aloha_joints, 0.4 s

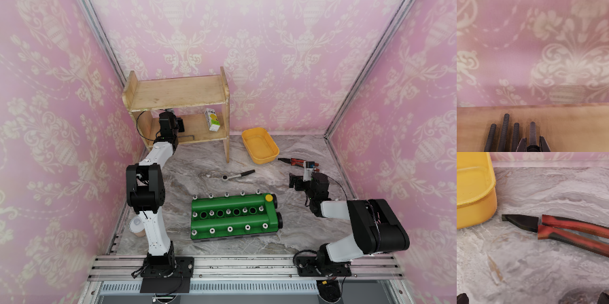R joints 3 87 22 39 1 2, 380 -289 89, 90 3 -44, 2 -100 -2, 95. L joints 1 116 91 8 -7 -2, 612 338 251, 95 14 -28, 14 -99 1, 10. Camera -122 66 885, 63 0 -77, 0 -100 0
[0.024, 2.021, 1.594, 0.145, -0.116, -0.037, 0.11, 0.057, 1.516, 0.381, 0.685, 0.013, 0.029, 1.00]

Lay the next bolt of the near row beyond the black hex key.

[0.029, 2.051, 1.650, 0.126, -0.112, -0.030, 0.00, 0.057, 1.516, 0.381, 0.685, 0.013, 0.029, 1.00]
